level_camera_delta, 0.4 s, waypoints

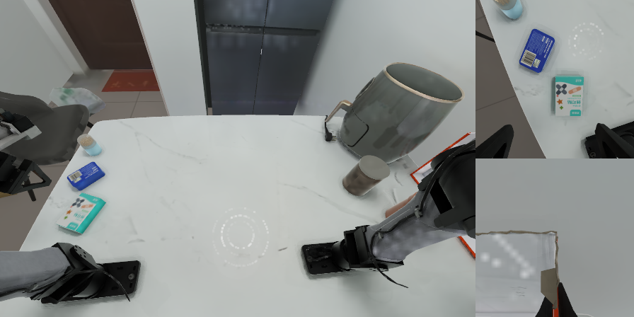R 717 397 70, 96 28 9, 9 -1 -100, 2. L -460 389 224, 9 95 28, 96 -1 -27, 86. Camera 568, 3 80 60, 100 -4 0

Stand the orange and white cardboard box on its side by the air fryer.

R501511499502502499498 L500500499500500501501
